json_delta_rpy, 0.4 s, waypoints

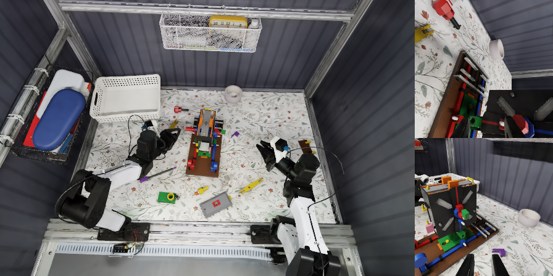R 291 -226 225, 74 66 -10, 67 -74 6, 19. L 389 114 134, 78 -52 -35, 11 -44 89, 35. Camera -100 -15 981, 48 -1 -88, 2 -100 2

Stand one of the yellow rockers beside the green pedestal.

{"right": {"position": {"x": -21.7, "y": -36.0, "z": -26.2}, "rotation": {"roll": -2.9, "pitch": 9.3, "yaw": -13.0}, "grip": 0.19}, "left": {"position": {"x": 7.1, "y": 10.5, "z": -11.6}, "rotation": {"roll": 15.9, "pitch": 9.5, "yaw": -14.4}, "grip": 0.39}}
